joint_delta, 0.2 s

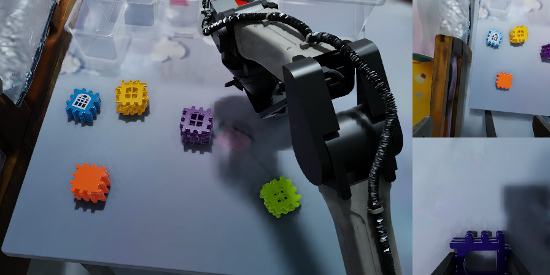R joints 21 138 107 -61 26 92, 449 -134 14, 15 -41 -90, -94 -33 0, 48. L joints 13 77 98 -85 6 11, 272 274 315, 45 0 -89, 0 -100 0, 94. Camera -31 -20 733, 49 2 -87, 0 -100 -2

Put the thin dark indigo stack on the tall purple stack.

R504468510462495485457
